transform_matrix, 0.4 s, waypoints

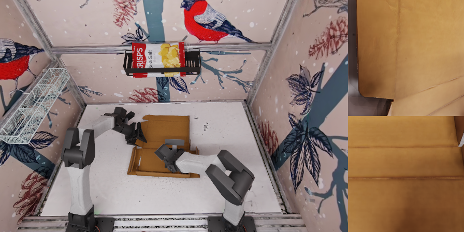R 282 -64 15, 63 -4 -78, -7 -100 -1, 41. L 399 121 36, 9 -65 -75, 2 -76 65, 54. Camera -127 -76 887, 65 1 -76, 0 -100 -2
right matrix: 0.774 -0.066 0.630 0.282 -0.054 -0.998 -0.038 -0.064 0.631 -0.005 -0.776 0.015; gripper: 0.041
left matrix: 0.996 0.020 0.088 0.399 0.073 -0.756 -0.651 0.121 0.053 0.654 -0.754 0.036; gripper: 0.054

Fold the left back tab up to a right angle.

right matrix: 0.795 -0.074 0.602 0.276 -0.047 -0.997 -0.060 -0.070 0.604 0.019 -0.796 0.008; gripper: 0.042
left matrix: 0.989 -0.034 0.142 0.410 0.065 -0.764 -0.642 0.109 0.130 0.644 -0.754 0.059
